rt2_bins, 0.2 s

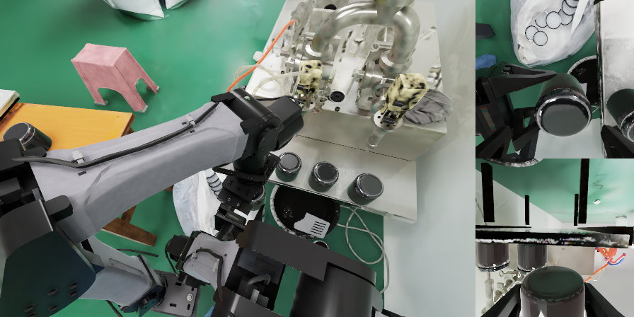R 222 39 30, 89 -30 -33, 31 95 -2, 61. L 234 37 107, -1 1 -100, 92 -39 -1, 92. Camera 51 -1 582, 47 15 -87, 16 -98 -8

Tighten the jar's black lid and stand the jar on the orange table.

0 128 128 128 128 128 128 127 127 128 126 129 130 128 0
